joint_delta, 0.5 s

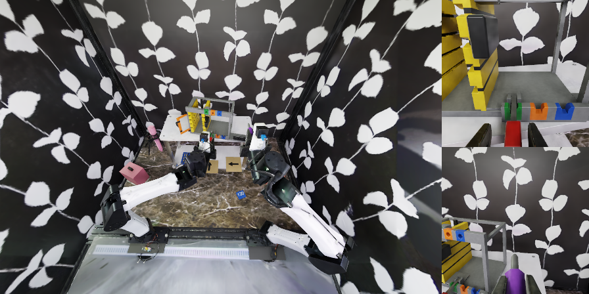R joints 48 57 77 -8 42 -8, 275 -171 518, 99 10 14, 10 -100 0, 18. L joints -56 89 72 18 -46 1, 361 -1 373, 99 -17 1, -17 -99 1, 33. Camera -125 -57 908, 64 0 -77, 2 -100 2

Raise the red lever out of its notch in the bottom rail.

R500500500500500500482 L501511505497501498490
